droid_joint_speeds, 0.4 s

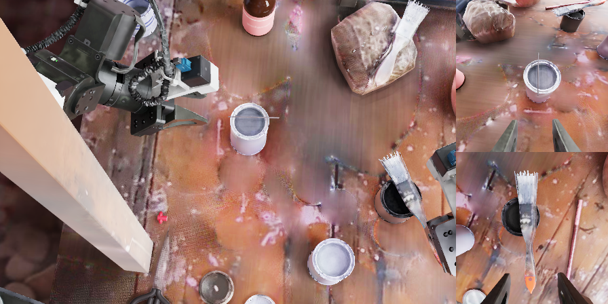R joints 4 87 61 -48 -11 -37, 313 -254 108, 25 21 -94, 67 -74 1, 49. L joints -13 98 57 -14 42 43, 359 115 106, 26 -74 -62, -94 -35 2, 35. Camera 68 -33 980, 27 10 -96, 34 -94 0

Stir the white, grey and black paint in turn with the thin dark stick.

[0.00, 0.00, -0.01, 0.00, -0.01, -0.01, 0.49, 0.00, 0.00, -0.01, 0.00, 0.00, 0.00, 0.64]
